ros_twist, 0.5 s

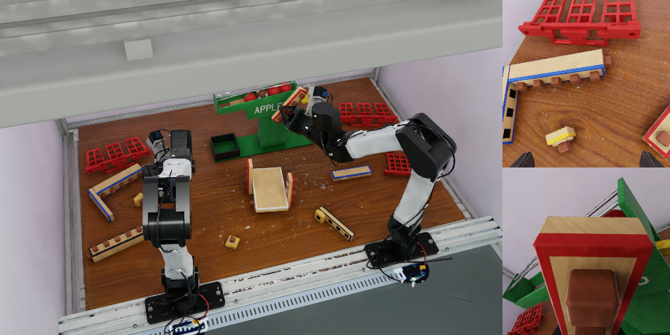R 419 -91 217, 94 31 -16, 13 -75 -65, 31. L 363 318 119, 63 41 -66, 37 -91 -20, 71. Camera -598 311 1164, 65 -19 -74, -27 -96 1

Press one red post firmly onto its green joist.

right_twist: {linear: {x: -0.017, y: 0.009, z: -0.064}, angular: {x: -0.48, y: 0.01, z: 0.49}}
right_gripper: {position: 0.000}
left_twist: {linear: {x: -0.002, y: -0.057, z: -0.009}, angular: {x: -0.04, y: 0.35, z: -0.58}}
left_gripper: {position: 0.071}
